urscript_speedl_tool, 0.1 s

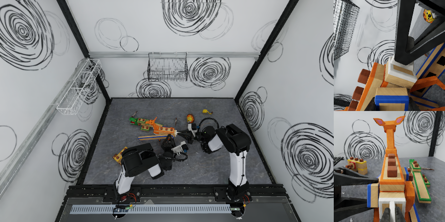R 85 767 449, -99 -4 14, 14 -1 99, 5. L 29 774 421, 14 1 99, 37 93 -6, 32. Camera 886, 0 77 64, 100 -1 0

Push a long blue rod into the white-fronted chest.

speedl(in_tool([-0.009, -0.002, -0.002, 0.01, -0.03, 0.05]), a=5) # right
rq_move(148) # right
speedl(in_tool([0.000, 0.000, 0.000, 0.00, 0.00, 0.00]), a=5) # left
rq_move(76) # left
